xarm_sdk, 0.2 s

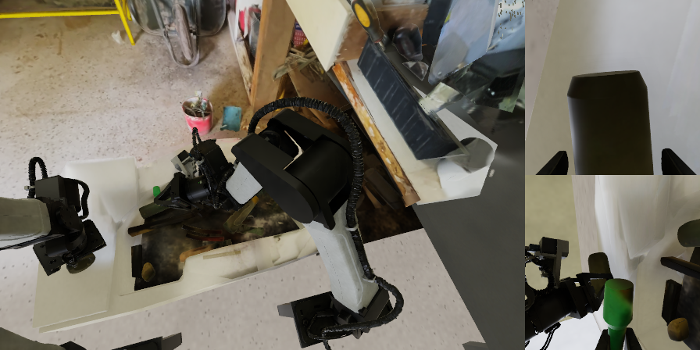R 324 122 -13, 6 91 -42, -1 -42 -91, 10. L 253 329 -69, 5 37 -93, 46 -83 -31, 64. Camera 53 -6 572, 45 -20 -87, -23 -97 11
right.set_servo_cartesian([324.0, 122.2, -13.1, -114.7, -0.9, -3.5])
right.set_gripper_position(89)
left.set_servo_cartesian([252.8, 329.5, -68.9, -161.5, -12.1, 24.8])
left.set_gripper_position(575)

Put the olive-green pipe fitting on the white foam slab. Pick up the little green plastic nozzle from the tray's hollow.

right.set_servo_cartesian([324.8, 121.2, -12.5, -114.8, -0.8, -3.8])
right.set_gripper_position(31)
left.set_servo_cartesian([265.0, 333.7, -67.1, -162.3, -14.7, 24.5])
left.set_gripper_position(735)
